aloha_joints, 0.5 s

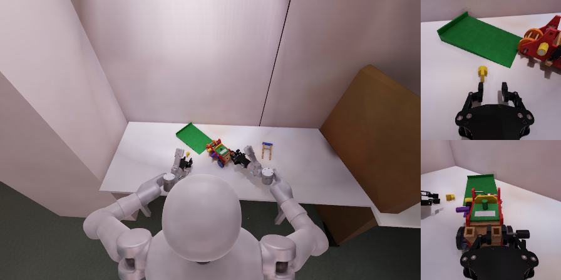R joints 36 41 -49 -77 50 4 20, 604 -128 79, 70 68 -22, 69 -73 -2, 18. L joints -46 48 73 -97 -75 9 32, 585 155 41, 87 -23 -43, -24 -97 3, 35. Camera -122 -31 1109, 63 4 -78, 4 -100 -1
[-0.809, 0.831, 1.267, -1.685, -1.303, 0.160, 0.561, 0.50, 0.632, 0.723, -0.860, -1.345, 0.869, 0.061, 0.346, 0.26]

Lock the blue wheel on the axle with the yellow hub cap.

[-0.810, 0.832, 1.263, -1.686, -1.304, 0.168, 0.620, 0.39, 0.632, 0.723, -0.860, -1.345, 0.869, 0.061, 0.346, 0.05]
